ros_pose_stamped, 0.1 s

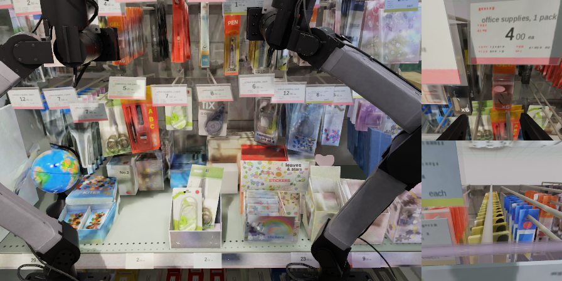R 263 -169 590, 99 -3 12, -3 -100 1, 60. L 221 218 545, 100 5 -1, 5 -100 0, 59. Camera -517 -37 609, 92 1 -39, 0 -100 -1
right_pose: {position: {x: 0.2626, y: -0.1694, z: 0.5899}, orientation: {x: 0.665, y: -0.008, z: 0.747, w: 0.013}}
right_gripper: {position: 0.0601}
left_pose: {position: {x: 0.2207, y: 0.2181, z: 0.5447}, orientation: {x: -0.710, y: -0.018, z: -0.704, w: 0.015}}
left_gripper: {position: 0.0587}

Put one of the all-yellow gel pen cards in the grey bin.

right_pose: {position: {x: 0.2628, y: -0.1677, z: 0.5933}, orientation: {x: 0.665, y: -0.003, z: 0.747, w: 0.007}}
right_gripper: {position: 0.0600}
left_pose: {position: {x: 0.2249, y: 0.2077, z: 0.5467}, orientation: {x: -0.708, y: -0.006, z: -0.707, w: 0.005}}
left_gripper: {position: 0.0597}
